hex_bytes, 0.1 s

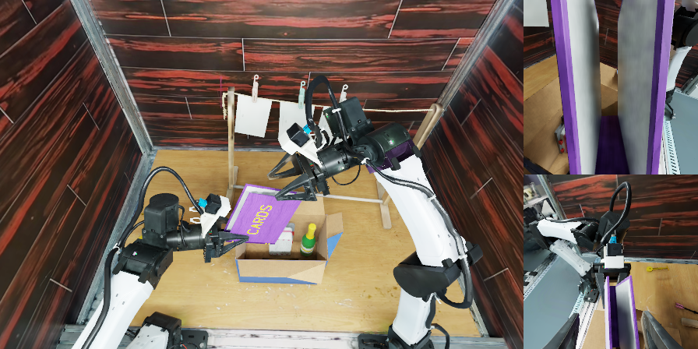R 31 452 335, -91 32 -26, -20 18 96, 60. L -48 590 297, 95 23 20, 25 -22 -94, 32. Camera 893, 0 78 63, 100 0 0

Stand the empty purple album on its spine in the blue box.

80080080080080080059F7FC8027FC800800800C1F
